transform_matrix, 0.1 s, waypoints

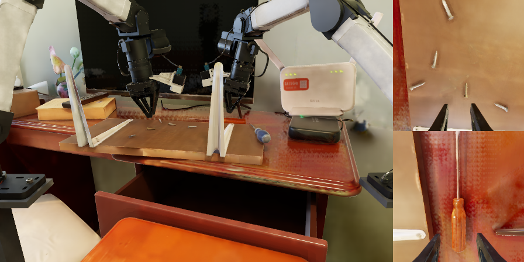R 402 -84 267, 5 23 -97, 96 -26 -1, 46. L 312 150 277, 1 -14 -99, -100 9 -2, 29. Camera -436 -8 464, 95 4 -31, 3 -100 -2
right matrix: 0.258 0.965 0.053 0.402 0.937 -0.264 0.229 -0.084 0.235 -0.009 -0.972 0.267; gripper: 0.046
left matrix: -0.089 -0.996 0.009 0.312 -0.986 0.087 -0.140 0.150 0.139 -0.022 -0.990 0.277; gripper: 0.029

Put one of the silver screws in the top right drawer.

right matrix: 0.250 0.967 0.049 0.401 0.940 -0.255 0.229 -0.082 0.234 -0.011 -0.972 0.270; gripper: 0.045
left matrix: -0.099 -0.995 -0.021 0.305 -0.987 0.101 -0.127 0.151 0.129 0.008 -0.992 0.274
